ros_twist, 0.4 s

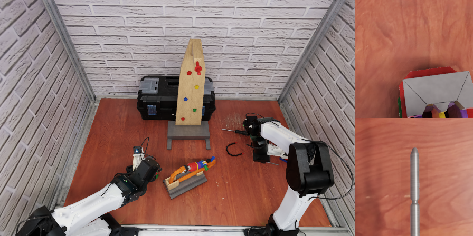R 305 -339 65, -11 -41 -90, -97 25 0, 11. L 258 208 86, 74 9 -66, 15 -99 3, 64. Camera -116 65 887, 63 -1 -78, 1 -100 1

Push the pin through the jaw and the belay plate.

right_twist: {linear: {x: 0.000, y: 0.000, z: 0.000}, angular: {x: 0.00, y: 0.00, z: 0.00}}
right_gripper: {position: 0.002}
left_twist: {linear: {x: -0.022, y: -0.028, z: -0.024}, angular: {x: 0.09, y: -0.31, z: -0.02}}
left_gripper: {position: 0.064}
